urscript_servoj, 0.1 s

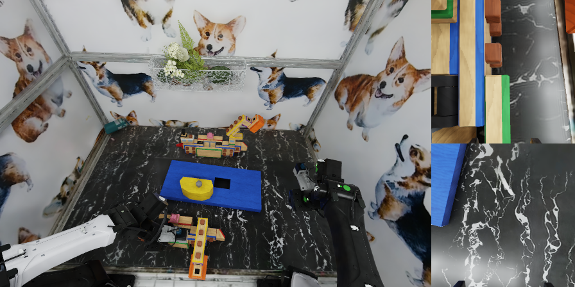R joints -16 66 60 -63 -9 -20, 249 -348 167, 37 4 -93, 13 -99 1, 53. L joints -43 71 36 -36 24 48, 129 88 62, -6 -50 -86, -100 9 1, 36. Camera -49 -51 803, 65 0 -76, 2 -100 2
servoj([-0.2854, 1.1509, 1.0414, -1.0925, -0.1575, -0.3543]) # right
rq_move(108) # right
servoj([-0.7576, 1.2342, 0.6201, -0.6239, 0.4126, 0.8340]) # left
rq_move(157) # left

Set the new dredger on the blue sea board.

rq_move(107) # right
servoj([-0.7693, 1.2675, 0.6019, -0.5595, 0.3916, 0.8071]) # left
rq_move(158) # left
